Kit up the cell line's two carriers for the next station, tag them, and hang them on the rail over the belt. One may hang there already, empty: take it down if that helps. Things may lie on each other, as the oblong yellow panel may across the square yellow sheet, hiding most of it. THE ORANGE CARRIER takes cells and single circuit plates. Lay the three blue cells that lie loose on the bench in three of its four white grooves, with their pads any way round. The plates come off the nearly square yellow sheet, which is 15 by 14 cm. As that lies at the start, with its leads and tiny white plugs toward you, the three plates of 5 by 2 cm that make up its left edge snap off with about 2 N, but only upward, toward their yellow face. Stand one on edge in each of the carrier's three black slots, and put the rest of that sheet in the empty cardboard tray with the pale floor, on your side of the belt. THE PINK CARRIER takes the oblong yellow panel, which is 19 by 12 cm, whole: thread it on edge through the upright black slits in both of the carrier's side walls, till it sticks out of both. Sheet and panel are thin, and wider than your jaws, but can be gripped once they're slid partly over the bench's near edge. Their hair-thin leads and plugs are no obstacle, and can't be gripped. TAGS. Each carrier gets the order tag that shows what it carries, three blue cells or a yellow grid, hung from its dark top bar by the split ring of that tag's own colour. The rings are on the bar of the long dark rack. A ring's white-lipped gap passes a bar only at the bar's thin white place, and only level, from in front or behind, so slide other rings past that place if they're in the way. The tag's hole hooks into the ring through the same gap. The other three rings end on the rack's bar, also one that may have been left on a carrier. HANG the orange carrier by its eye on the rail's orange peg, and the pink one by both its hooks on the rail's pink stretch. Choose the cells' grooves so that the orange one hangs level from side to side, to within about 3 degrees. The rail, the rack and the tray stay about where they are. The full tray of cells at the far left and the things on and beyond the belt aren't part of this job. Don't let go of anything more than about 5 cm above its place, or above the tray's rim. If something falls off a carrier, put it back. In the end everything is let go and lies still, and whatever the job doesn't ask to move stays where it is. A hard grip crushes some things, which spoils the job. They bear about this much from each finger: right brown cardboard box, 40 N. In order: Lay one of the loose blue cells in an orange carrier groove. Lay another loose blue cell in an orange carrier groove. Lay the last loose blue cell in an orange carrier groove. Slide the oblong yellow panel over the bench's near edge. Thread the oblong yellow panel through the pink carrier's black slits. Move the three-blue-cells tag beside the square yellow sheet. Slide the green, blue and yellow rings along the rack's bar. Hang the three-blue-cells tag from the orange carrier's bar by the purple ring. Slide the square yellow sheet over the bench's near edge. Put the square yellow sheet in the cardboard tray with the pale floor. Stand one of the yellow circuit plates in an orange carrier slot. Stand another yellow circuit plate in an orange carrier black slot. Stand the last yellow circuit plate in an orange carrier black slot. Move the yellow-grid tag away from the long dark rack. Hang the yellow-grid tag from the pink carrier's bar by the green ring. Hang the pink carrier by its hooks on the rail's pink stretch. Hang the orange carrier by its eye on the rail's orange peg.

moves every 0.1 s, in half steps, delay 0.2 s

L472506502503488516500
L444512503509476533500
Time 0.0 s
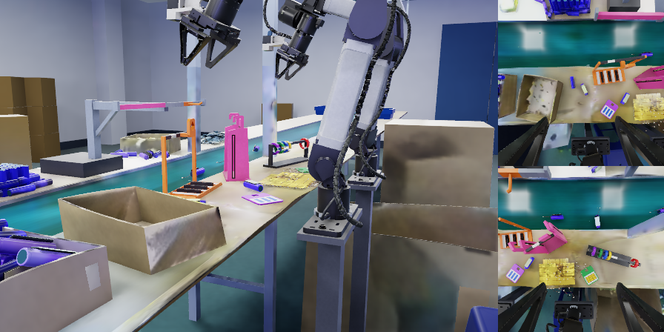C510 R527492589457588519539499592093 L475489470455587519541501591094

L446546507511468537500
L453562510512464541500
L461580513514464541500
L459588516516462543500
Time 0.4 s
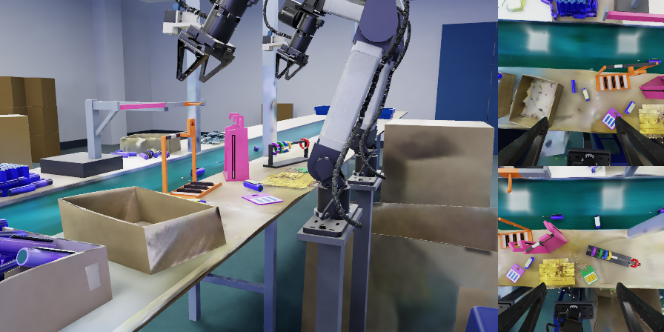C510 R527492589457588519539499592093 L472501471447583516532502595094

L455590516518460545492
L454586520520458546492
L458590522520460544483
L464594521520464540487
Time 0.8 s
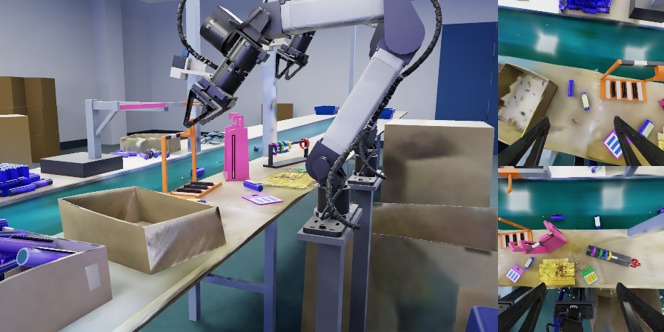C510 R527492589457588519539499592093 L472525474437577510518502598086

L475592516515470531478
L481588514510474523484
L487566509505480516471
L492552505503486512479
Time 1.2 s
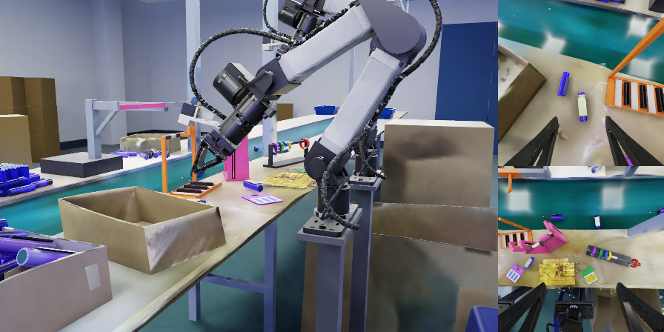C510 R527492589457588519539499592093 L474549477432573503507502600059

L488516501503488514489
L486496501505492514500
L484486499505492512500
L488488499503494508500
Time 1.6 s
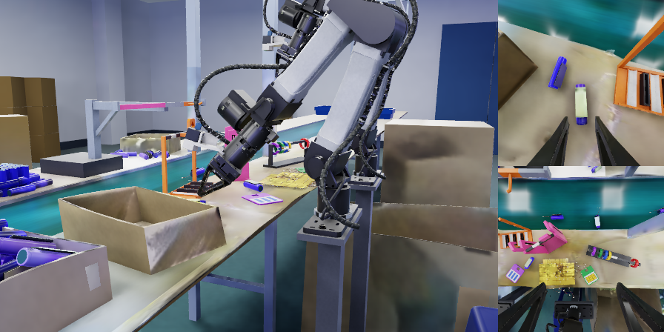C510 R527492589457588519539499592093 L474557477431572501503502600038

L492492497501494506500
L494494495501496506500
L494494497
L498498498
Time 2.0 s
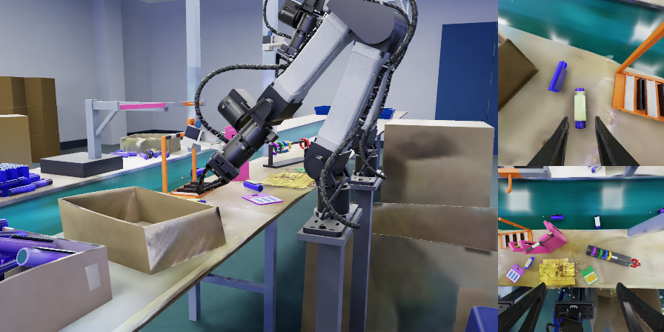C510 R527492589457588519539499592093 L473555478429570501501501600038

hold
hold
hold
hold
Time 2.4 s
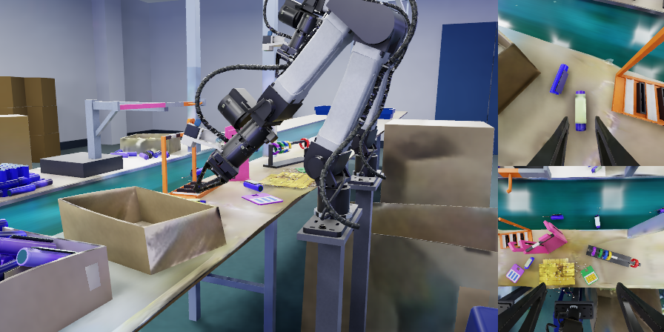C510 R527492589457588519539499592093 L473555477428569500501501600038

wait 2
L482510506505498506500
L463522511507498511500
L474548504502498504500
L492560495498498496500
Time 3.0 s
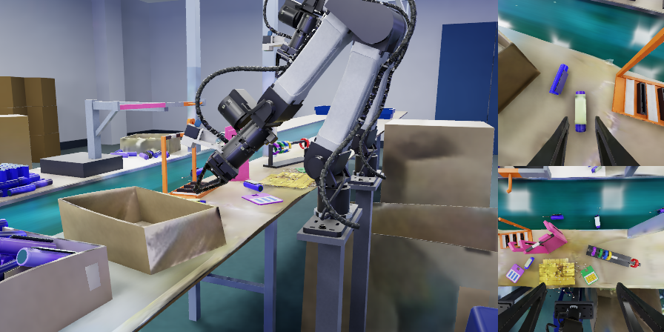C510 R527492589457588519539499592093 L471557478427569500501500600038

L496532496
L492508501
L496502500
L498504498
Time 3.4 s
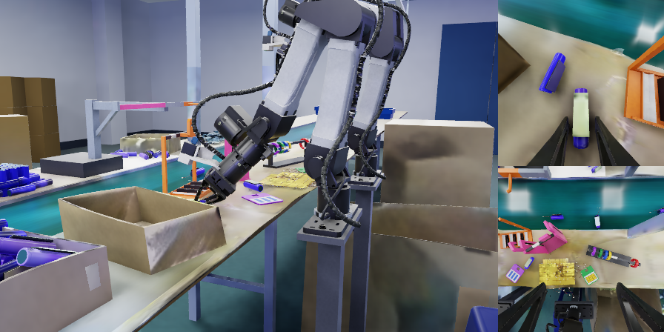C510 R527492589457588519539499592093 L471564477428570499499501600038

L500504498
L500504498
L502504500
L502504502
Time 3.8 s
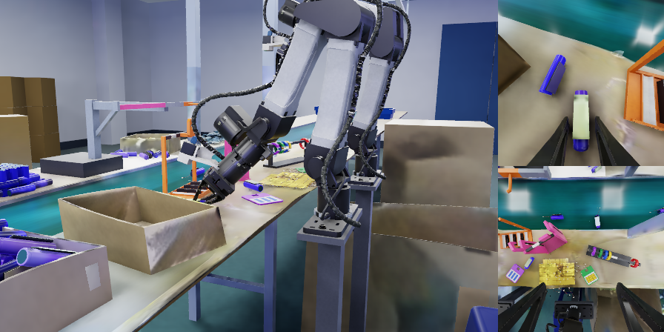C510 R527492589457588519539499592093 L470564477428569499499501600038

L502504502500502500492
L502502502500502500492
L502502502500502500484
L502502502500502498484
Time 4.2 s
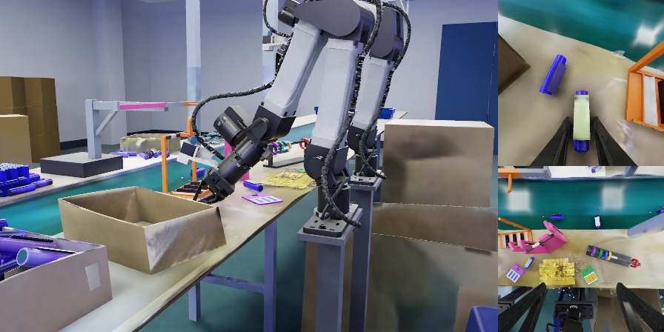C510 R527492589457588519539499592093 L470564477428569499499501600031

L502502502500502498484
L502502500500502498488
L502502500500502498492
L502502500500500498492
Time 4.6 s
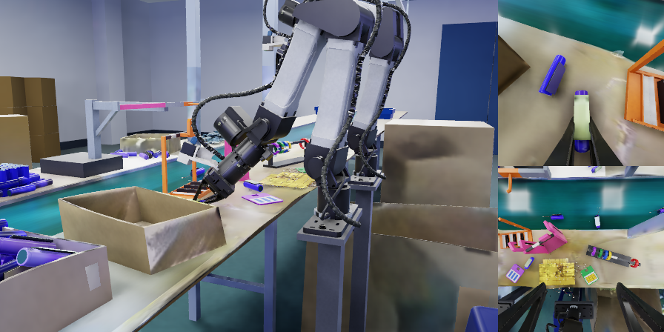C510 R527492589457588519539499592093 L470564477428569499499501600018

L502502500500500498492
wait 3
L508482501498502496490
L512460505495506492490
L508442545498520498490
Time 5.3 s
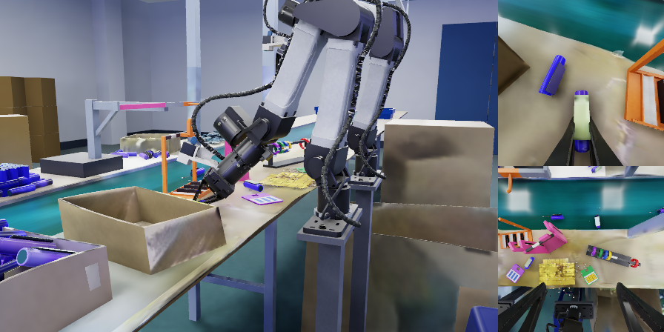C510 R527492589457588519539499592093 L470564477428570499500501600018

L494426587503534508490
L488438619505544512490
L489450629505546514490
L473472605505534512490
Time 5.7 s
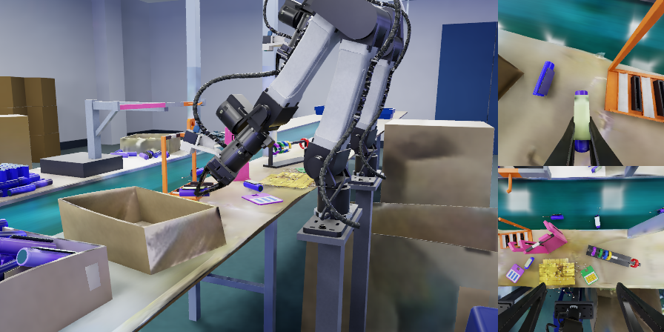C510 R527492589457588519539499592093 L472557487430571510514500599018

L455484582505522510490
L438490552505508510490
L431488536505502512490
L442478525507498513490
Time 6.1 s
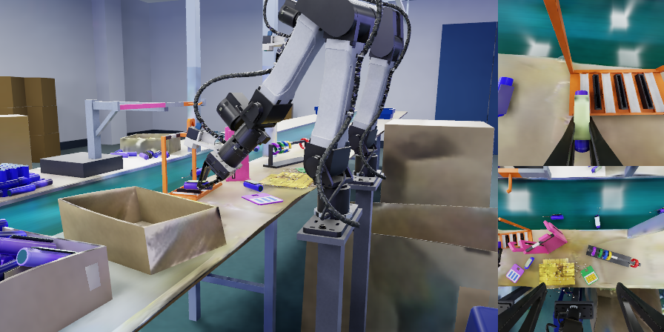C510 R527492589457588519539499592093 L471560499435574519530502595018

L458470522507500515490
L468464521509500515490
L472466519509500515490
L472466519509498515490
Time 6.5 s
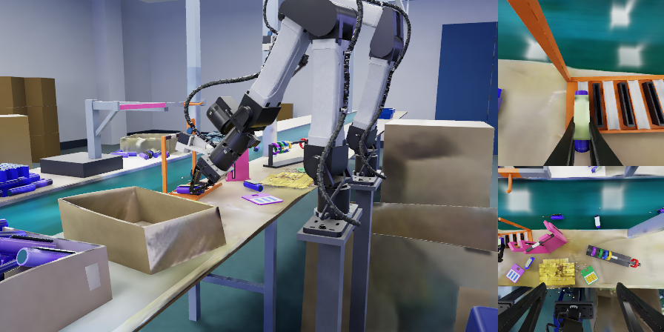C510 R527492589457588519539499592093 L468561500435574518530503595018

L471466517507498515490
L475470514507498513490
L481478508505498510490
L490490501501498506490
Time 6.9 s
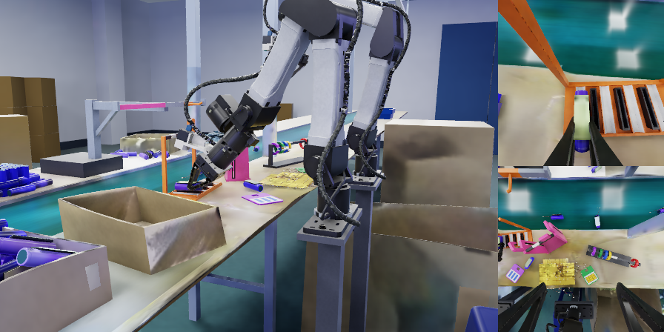C510 R527492589457588519539499592093 L465559502432571521530501595018

L496496498
hold
hold
hold
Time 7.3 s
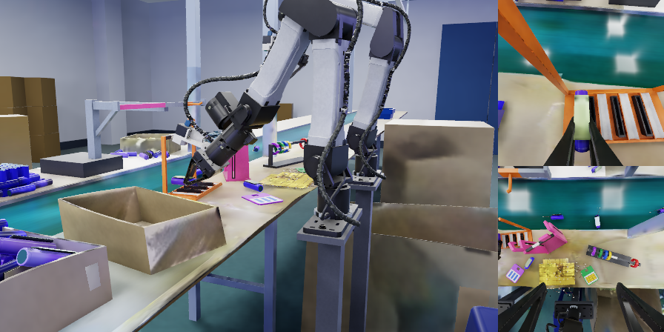C510 R527492589457588519539499592093 L464557502430569521530501596018

L502504500
L502504500
L504504500
L502502500
L502502500
L504504500
L496506502500500500490
L490510503502498502490
L494520501500498502490
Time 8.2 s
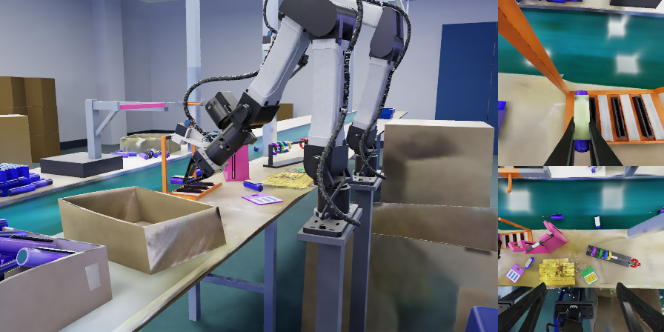C510 R527492589457588519539499592093 L464557502430569521529501596018

L496522498500498500490
L498514496
L500508496
L502502496
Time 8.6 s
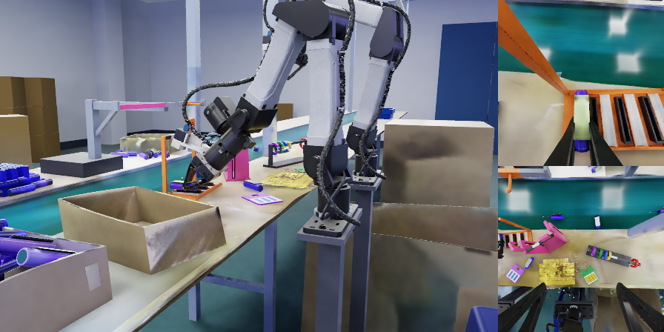C510 R527492589457588519539499592093 L463561502431570520529502596018

L502502496
L501504494
L503504494
L503506494
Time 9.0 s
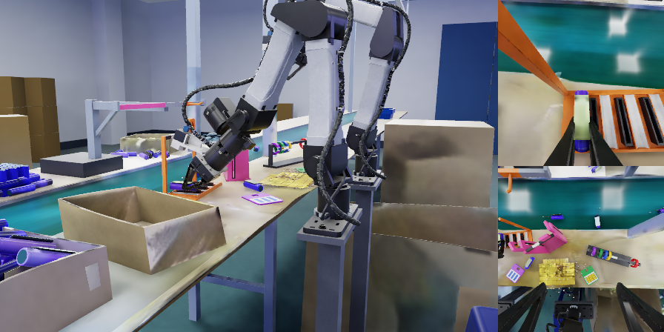C510 R527492589457588519539499592093 L463560503430569520529501596018

L503506494
L502502496500500500514
L500500498500500500508
L500500498500500500505
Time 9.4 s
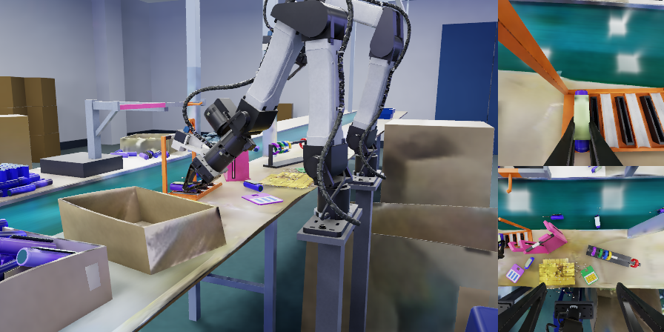C510 R527492589457588519539499592093 L463561502430569520529502596020

L504502502
L504502502
L504502502
L504502502
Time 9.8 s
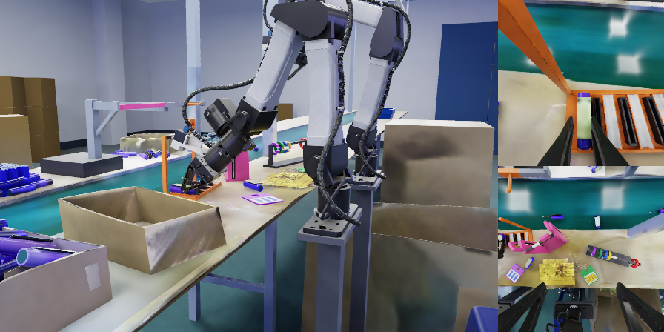C510 R527492589457588519539499592093 L463561502430569519528502596026

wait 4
L508496495498500496500
L513490489495498494500
L523482484495496492500
L526476482495496492500
L555476485493506493500
L584480491491516491500
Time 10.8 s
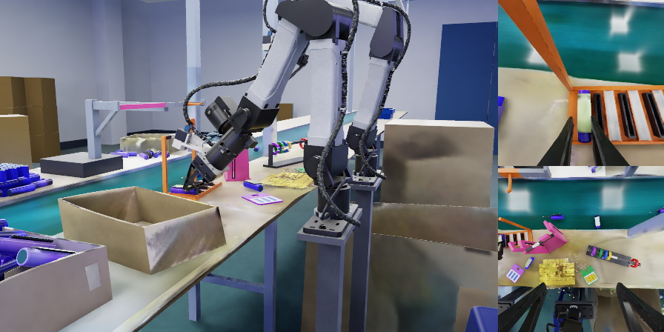C510 R527492589457588519539499592093 L465559500431570519528502596026

L608468519496538496500
L613454548500554500500
L617454576506568505500
L620466592509576507500
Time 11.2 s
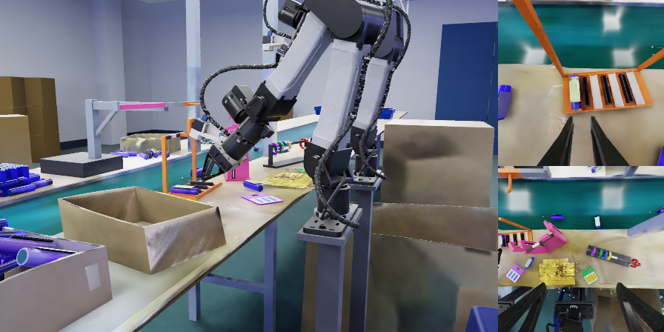C510 R527492589457588519539499592093 L479551503435569530543501590026

L619510576500572502500
L612540560494564497500
L584544541492548497512
L563536531494536497512
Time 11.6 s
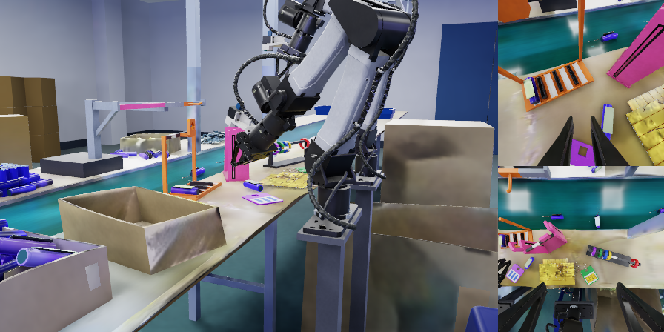C510 R527492589457588519539499592093 L499550515450568554573500568026

L532516521500520500507
L513502515502512502500
L503494512504506504500
L501494510504504502500
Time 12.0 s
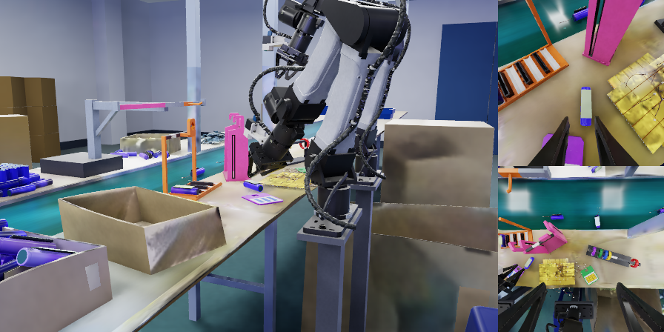C510 R527492589457588519539499592093 L507555518459571557582501558037

L501494510
L501496508
L501496508
L501498506
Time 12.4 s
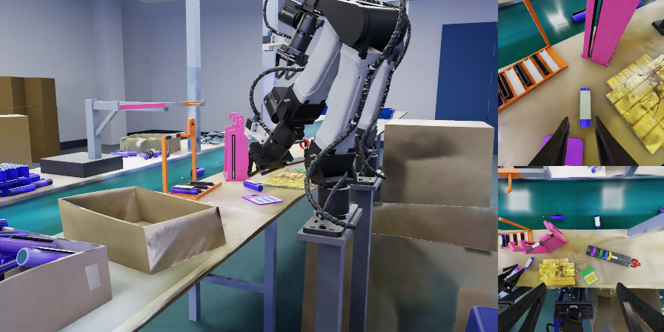C510 R527492589457588519539499592093 L506555518459570558582501557037

hold
hold
hold
hold
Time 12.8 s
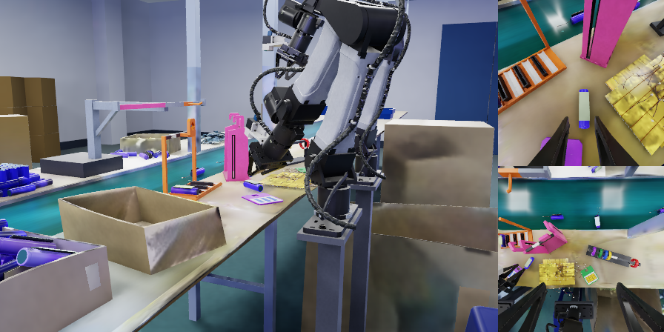C510 R527492589457588519539499592093 L506555519459570559582501557037

L492508523508502505500
L486516545515504509500
L492544529506504503500
L501558506498502498500
L500532500
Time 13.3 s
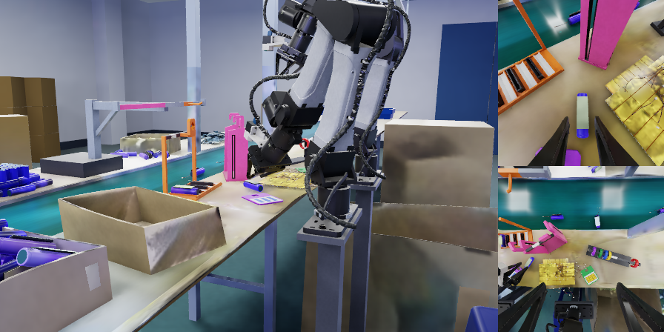C510 R527492589457588519539499592093 L506560522460570559583501555037

L498510502
L496498502
hold
L500502496
